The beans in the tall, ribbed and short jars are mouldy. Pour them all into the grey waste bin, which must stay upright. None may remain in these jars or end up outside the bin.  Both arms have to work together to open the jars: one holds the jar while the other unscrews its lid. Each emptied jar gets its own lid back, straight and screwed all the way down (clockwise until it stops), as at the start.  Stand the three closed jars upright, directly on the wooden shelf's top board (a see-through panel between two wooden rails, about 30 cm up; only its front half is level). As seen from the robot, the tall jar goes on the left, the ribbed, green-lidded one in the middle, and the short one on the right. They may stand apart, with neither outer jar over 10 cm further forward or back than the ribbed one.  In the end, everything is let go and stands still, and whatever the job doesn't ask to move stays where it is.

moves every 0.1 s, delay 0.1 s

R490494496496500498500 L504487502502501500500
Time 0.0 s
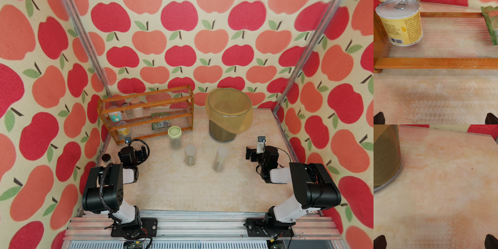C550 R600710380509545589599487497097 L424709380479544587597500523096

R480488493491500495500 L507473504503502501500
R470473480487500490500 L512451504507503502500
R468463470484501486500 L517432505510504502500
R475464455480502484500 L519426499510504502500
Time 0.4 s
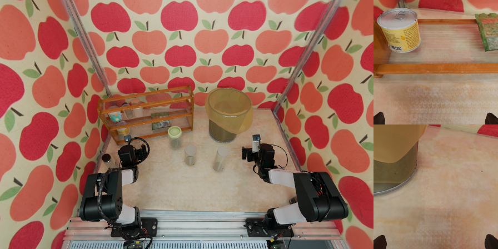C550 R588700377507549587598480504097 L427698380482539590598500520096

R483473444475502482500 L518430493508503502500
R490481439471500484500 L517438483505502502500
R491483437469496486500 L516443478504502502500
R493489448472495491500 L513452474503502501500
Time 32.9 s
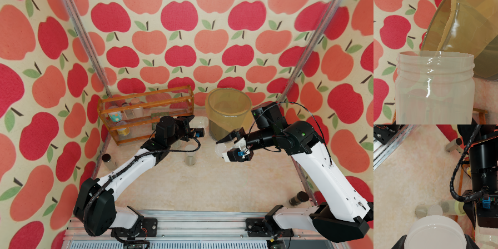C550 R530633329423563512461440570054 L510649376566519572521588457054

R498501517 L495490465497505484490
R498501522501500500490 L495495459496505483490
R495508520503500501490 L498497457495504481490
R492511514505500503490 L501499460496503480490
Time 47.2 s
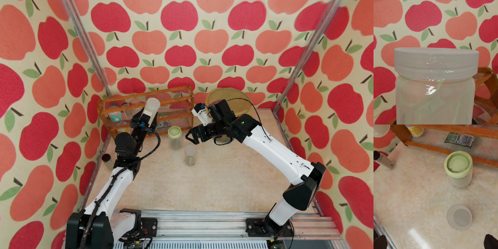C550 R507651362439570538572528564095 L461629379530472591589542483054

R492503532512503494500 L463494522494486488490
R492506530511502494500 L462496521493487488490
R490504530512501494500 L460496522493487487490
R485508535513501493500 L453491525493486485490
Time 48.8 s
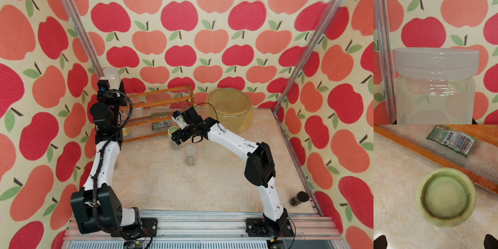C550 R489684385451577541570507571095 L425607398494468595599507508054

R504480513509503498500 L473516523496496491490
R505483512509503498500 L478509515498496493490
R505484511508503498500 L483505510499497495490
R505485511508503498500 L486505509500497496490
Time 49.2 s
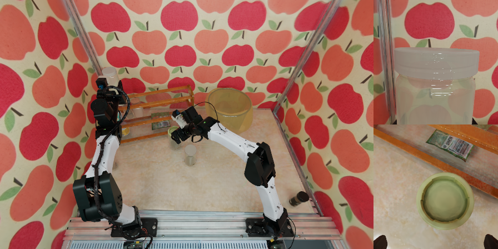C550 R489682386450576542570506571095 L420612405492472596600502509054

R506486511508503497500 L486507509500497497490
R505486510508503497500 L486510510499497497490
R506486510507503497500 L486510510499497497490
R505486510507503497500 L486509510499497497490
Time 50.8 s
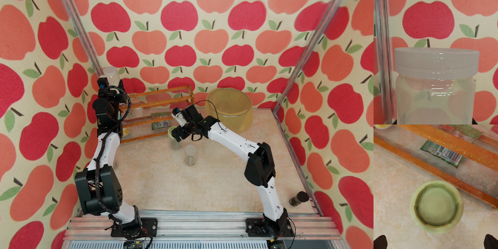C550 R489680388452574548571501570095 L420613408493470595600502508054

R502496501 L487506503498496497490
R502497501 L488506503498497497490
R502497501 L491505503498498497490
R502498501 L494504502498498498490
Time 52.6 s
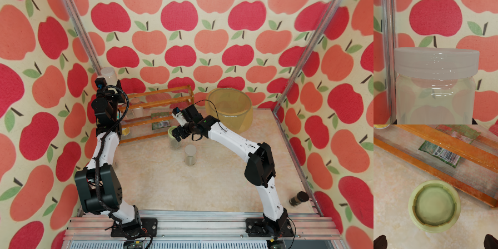C550 R490679388453574548572500570095 L417615409489472595599499511054

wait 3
R498503502 L501508501
R495507505 L500515501499501500490
R490514509 L500518502
R486521512 L501522502
R484528514 L501519502499501500490
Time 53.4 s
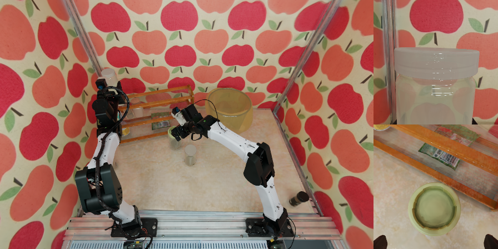C550 R489680389453574549572500570095 L416617410489473596599499511054

R485528513 L502515501
R487520511 L502510500
R488513510 L502507499
R489509510 L502507500
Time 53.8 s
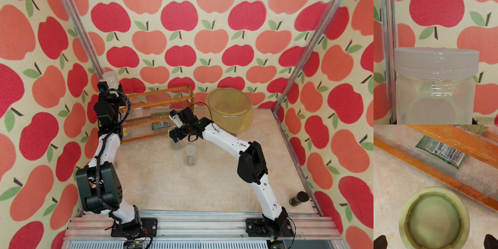C550 R485688393454575547572500570095 L416621410489474596599499511054

R489509509 L502506500
R490512508 L502507500
R492511506 L502507500
R492511506 L502507500
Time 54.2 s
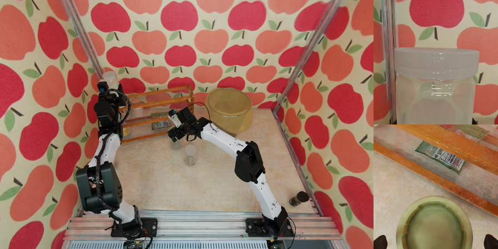C550 R483689394454574548572500570095 L416620410489474596599499511054

R493510506 L502507500
R492511507 L502507500
R494511506 L502507500
R495509504 L501506500
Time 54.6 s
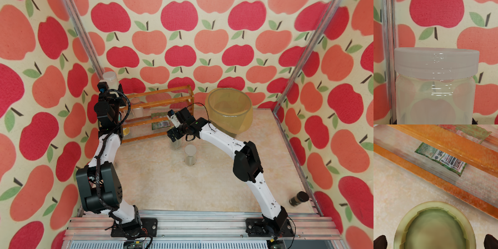C550 R482690395453574548572500570095 L416621410489474596599499511054

R496508503 L501504500
R496506503 L500504501
R496506503 L501504501
R496506503 L501504501
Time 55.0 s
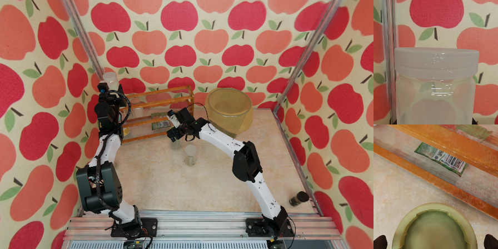C550 R482690396453574548572500570095 L416621410489473596599499511054

R497507503 L501504501
R497508502 L500504501
R497508502 L500504501
R497509502 L500504501
R497508502 L501504501
R497508502 L500504501
R497508502 L500504501
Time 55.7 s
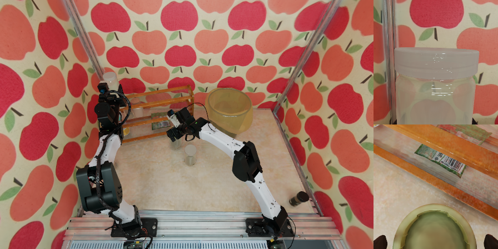C550 R482690396453574549572500570095 L416621410489473596599499511054

R497509502 L500504501
R497508502 L501504501
R497508502 L501504501
R498508502 L501504501
R498507502 L500504501
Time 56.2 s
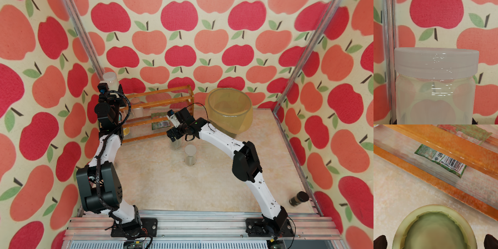C550 R482691396453574549572500570095 L416621409489472595599499511054

R498506501 L500504501
R498506501 L500504501
R497506501 L500504501
R498506501 L501504501
R498507501 L501504501
R498506501 L500504501
R498506501 L500504501
R498506501 L501504501
R498506501 L501504501
R498507501 L500504501
R498506501 L500504501
R499505501 L501504501
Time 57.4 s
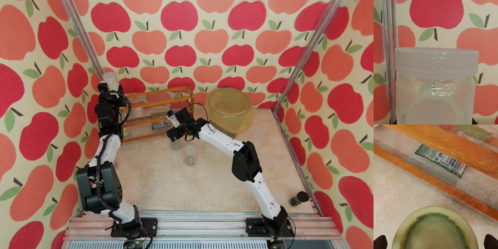C550 R481691396453574549572500570095 L416621409489472595599499511054

R499504501 L501504501
R499503501 L500504501
R499503501 L500504501
R499502501 L500504501
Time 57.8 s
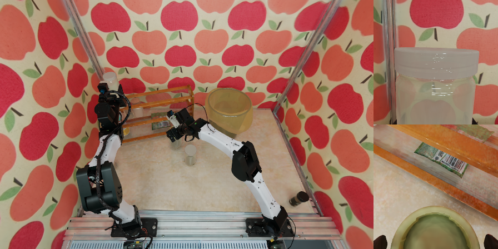C550 R481692396453574549572500570095 L416621409489472595599499511054

L501504501
L500504501
L500504501
L501504501
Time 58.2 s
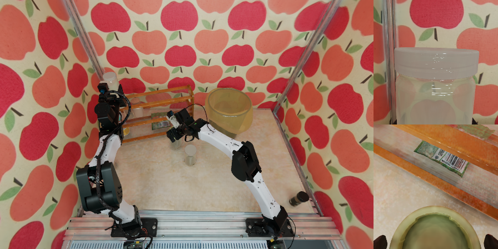C550 R481692396453574548572500570095 L416621409489472595599499511054

L501504501
R500499500500500501468 L500504501498500500540
R500499500500500501468 L500504501498500500540
R500499500500500500483 L501503501498500500530
R500499500500500500486
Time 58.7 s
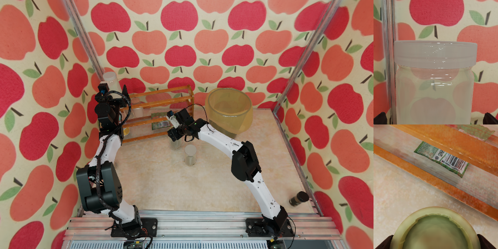C550 R481692396453574548572500570078 L416622410489474596599499511093

R500499500500500500486 L501498500
R500499500500500500486 L500497500
L500496500
L500496499
L500496499
L501496499
L501496499
L501495499
L500496499
L500495499
L500495499
L501495499
L501495499
L501495499
L501495499
L501495499
L500495499
L500495499
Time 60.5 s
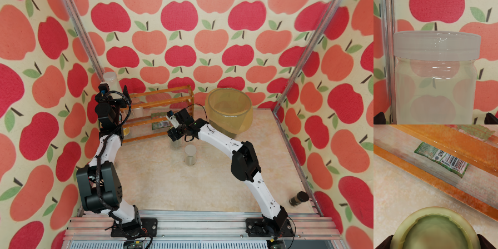C550 R481692397453574548572500570078 L416623410489475596599499511095

L500495499
L500495499
L500495499
L500495499
L500495499
L500495499
L500495499
L500495499
L500495499
L500496499
L500497499
L499498499
L500498499
R499486501502500502490 L501496486
R498472502504500504490 L502493473
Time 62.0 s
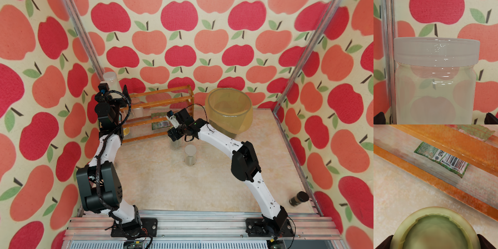C550 R481692396453574548572500570078 L416623410489475596599499511095

R497458501506500506490 L507494460500502501500
R494443501508500508490 L510496454500504502500
R492430502511500511490 L512501455499505503500
R492420496513500513490 L516510468497508505500
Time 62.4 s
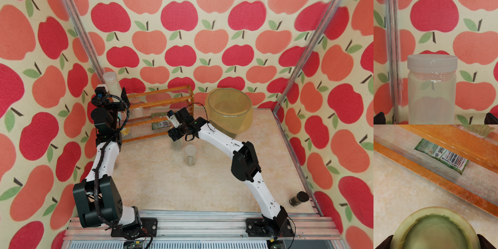C550 R482690396454575547572500570078 L419618398491472596600500510095

R494419488514500514490 L520517479495511506500
R496428488512500512490 L516518491495510505500
R496422486513500514490 L517521492495511506500
R495432494513501513490 L512517494496508505500
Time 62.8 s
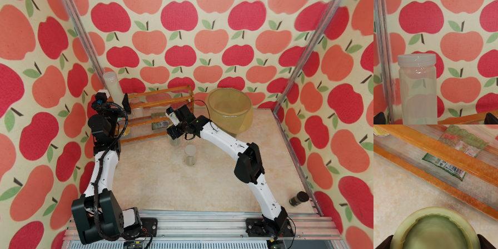C550 R481679391451571550571499571078 L424619391502473596600505500095

R499433488513501514490 L516516491497509506500
R500430482514501516490 L519514490497511507500
R501424476516501517490 L523515489497513509500
R497425484516501518490 L517513491498510507500
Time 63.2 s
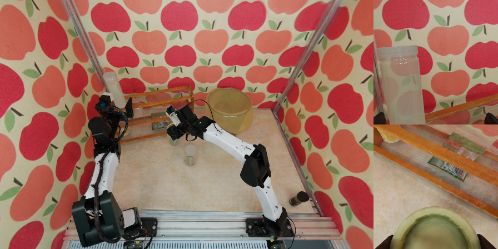C550 R482675386450569552571499570078 L428622390511475596599510491095

R494429495515501517490 L510512494498507505500
R498432493515501518490 L511514494498508505500
R504436484515502518490 L515515492498510506500
R510432473516502519490 L520517490498513508500
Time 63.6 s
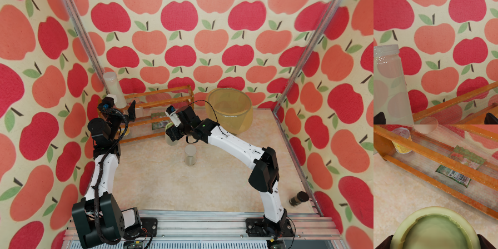C550 R482667380445564555571500571078 L433624388521477595597515482095

R504430480516501519490 L516514491499510506500
R497430491516501520490 L510509492500507505500
R500433491516501521490 L512509490500508505500
R509441481515502521490 L516511488500510507500
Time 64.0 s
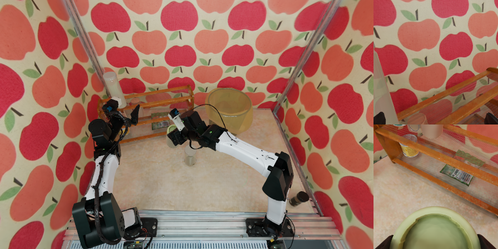C550 R484660373441556558570500571078 L437627387532480593594520472095

R517442471515502521490 L520514486500513509500
R510438477515501521490 L515512488500510507500
R509432478516501524490 L516514487500511507500
R513434478517502526490 L517515485499512508500
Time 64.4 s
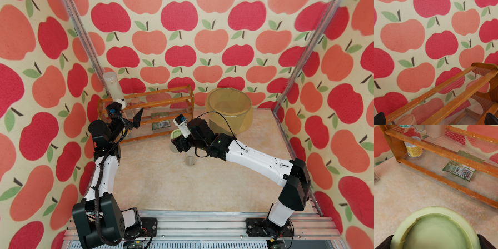C550 R489658363438551559570502572078 L442629384543483589589526462095

R521442472516502525490 L520517482499513509500
R515445479514502522490 L515514485499510507500
R514445480514502524490 L516517484498511507500
R517447479515502526490 L517520482497512508500
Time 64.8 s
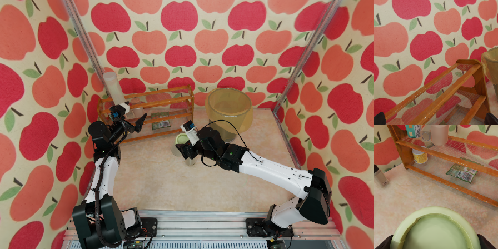C550 R495656355435544562570504572078 L447630381553485583582533453095

R525454471514502526490 L520524479497513509500
R519452479513501523490 L515520483497510506500
R518450481513501525490 L516521481497510506500
R521452481514502527490 L518522478496512507500
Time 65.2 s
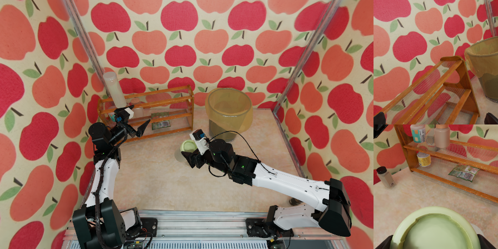C550 R502655346431535563569507572078 L452633375564490576573539444095

R528461473513501527490 L522525474496514509500
R521460480512501524490 L517521479496511507500
R510453492511502522490 L519523475495511507500
R502450501510502521490 L523526470494513507500
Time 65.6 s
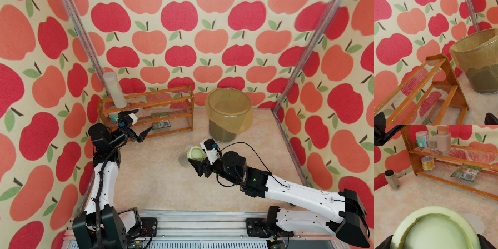C550 R509658339428528564568509573078 L456636370571496570564545438095

R501453502509502519490 L526527465494514508500
R501458501509501517490 L531528463495516507500
R502460501508501516490 L532530463494517507500
R502461500508501515490 L533531464494517506500
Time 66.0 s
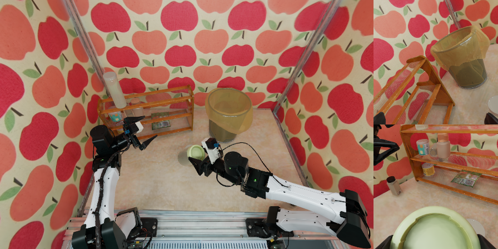C550 R509655339428524565568511572078 L464639360579502561552550430095

R502462500508501515490 L535530466494517507500
R502462500508501515490 L536528468494517507500
R502462500508501515490 L534527472495515506500
R502462500508501515490 L523520479496511505500
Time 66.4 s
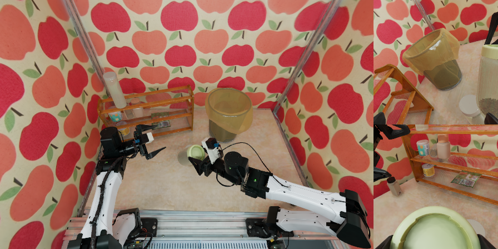C550 R508655339428524565568511572078 L475645351588510546535551421095

R502462500508501515490 L518516483497508504500
R502463500508501514490 L515514486497507504500
R501466500507501513490 L515512486498506504500
R500472501505501511490 L512510488498505504500
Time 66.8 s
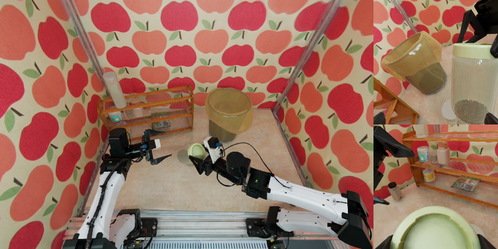C550 R509652339427519566568512572078 L482649345592514536524551417095

R499479501504500508490 L510508490499504504500
R499482500504500507490 L508507492499503503500
R498482500504500507490 L508507492499503503500
R498482500504500507490 L507507493498503502500
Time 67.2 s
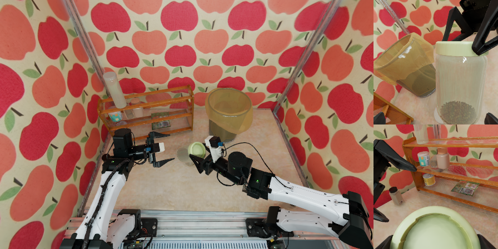C550 R509650339427517566568513572078 L485651343593517531518552416095

R498482500504500507490 L507507493498503502500
R498482500504500507490 L506505494499502502500
R498482500504500507490 L504504496
R498482500504500507490 L502504497
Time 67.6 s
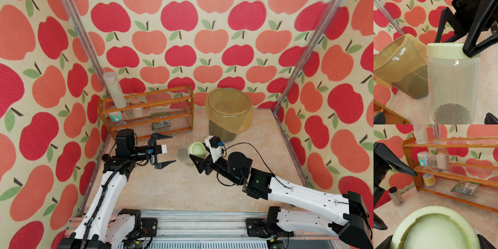C550 R509650339427517567569513572078 L487652341594519528515552416095

R498482501504499507490 L501503498
R498482501504499507490 L501503498
R499482501504499507490 L501502497
R498482500504499507490 L501502497
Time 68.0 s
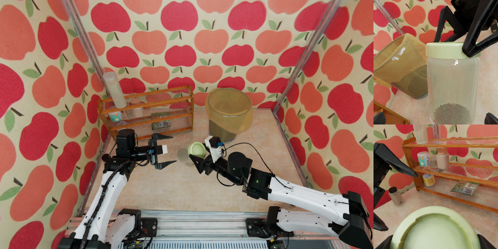C550 R509650339427517567569513572078 L488652341594520528515552416095

R498482500504499507490 L501502497
R498482500504499507490 L501502497
R498482501504499507490 L501502497
R498482501504499507490 L500502498
R498483500503499507490 L500502498
R498485499503499506490
R498486499503499505490
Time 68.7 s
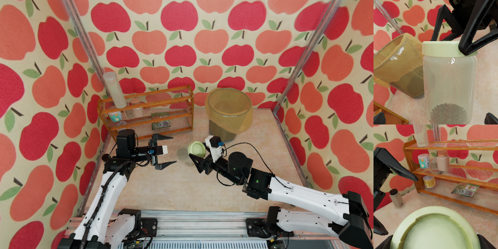C550 R509649339427515567568513572078 L488652341594520528514552416095

R499486500503499505490
R499486500503499505490
R499486500503499505490
R498486500503499505490
R499486500503499505490
R498487499503499505490
R498489499502499504490
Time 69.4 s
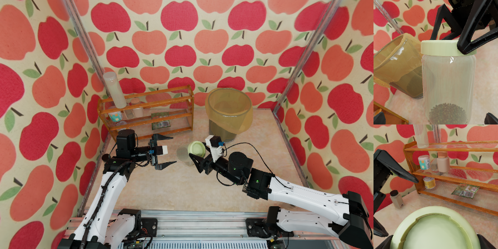C550 R509648339427514567568513572078 L488652341594520528514552416095

R499489499502499504490
R499490500502499504490
R499490500502499504490
R499490499502499504490
R499490499502499504490
R499490499502499504490
R499491499502499504490
R499491499502499504490
R499491499502499503490
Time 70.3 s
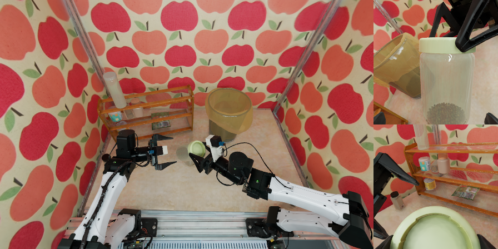C550 R509648339427513567568514572078 L488652340594520528514551415095

R499492499502499503490
R499492499502499503490
R499492500502499503490 L507502501
R499492500502499503490 L514504502
R499492499502499503490 L524506504
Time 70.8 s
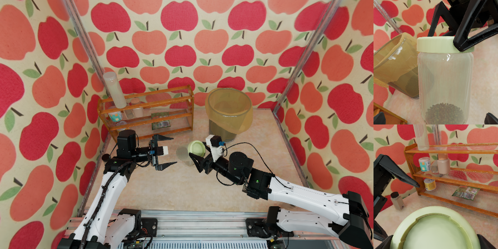C550 R509648339427513567568514572078 L489653340594521527513551415095

R499492499502499503490 L526505508
R499492499502499503490 L520502510501497499500
R499492499502499503490 L516500513501496498500
R499492499502499503490 L514499513501495498500
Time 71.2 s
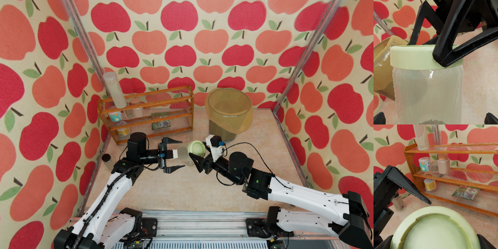C550 R509648339427513567568514572078 L497657339595522524510551414095

R499492500502499503490 L515500511501496498500
R499493500501499503490 L513499510501497498500
R499494499 L509498510501497498500
R499496499 L507498509501497498500
